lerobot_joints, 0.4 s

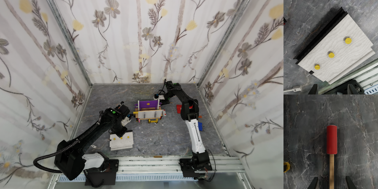R joints 11 152 137 -71 -30 -86, 492 -120 18, -6 51 -86, 99 15 2, 35. L joints -33 74 60 -76 2 4, 168 197 132, 0 -1 -100, -61 -79 1, 39. Camera -127 63 893, 64 -2 -77, -1 -100 1
{"right_j1.pos": 11.4, "right_j2.pos": 151.6, "right_j3.pos": 136.6, "right_j4.pos": -70.6, "right_j5.pos": -30.2, "right_j6.pos": -85.9, "right_grip.pos": 37, "left_j1.pos": -32.8, "left_j2.pos": 73.5, "left_j3.pos": 60.1, "left_j4.pos": -76.0, "left_j5.pos": 1.5, "left_j6.pos": 4.4, "left_grip.pos": 42}

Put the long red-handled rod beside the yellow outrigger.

{"right_j1.pos": 11.7, "right_j2.pos": 151.8, "right_j3.pos": 136.7, "right_j4.pos": -70.6, "right_j5.pos": -31.0, "right_j6.pos": -84.9, "right_grip.pos": 38, "left_j1.pos": -32.8, "left_j2.pos": 73.5, "left_j3.pos": 60.1, "left_j4.pos": -76.0, "left_j5.pos": 1.5, "left_j6.pos": 4.4, "left_grip.pos": 43}
